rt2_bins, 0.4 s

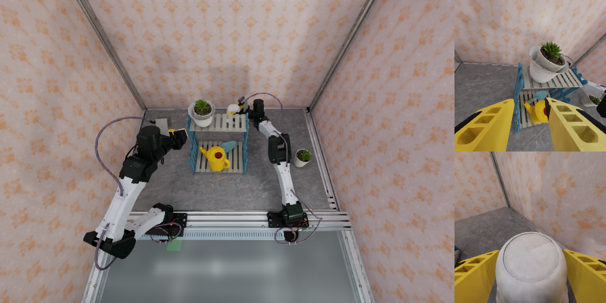R 648 -44 100, 50 84 -20, 84 -53 -10, 89. L 289 202 364, 87 -29 -40, -18 -94 30, 44. Camera -160 -4 985, 50 0 -87, 0 -100 -1

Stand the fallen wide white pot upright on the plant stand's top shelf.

0 118 106 140 129 141 130 42 136 99 152 109 116 118 136
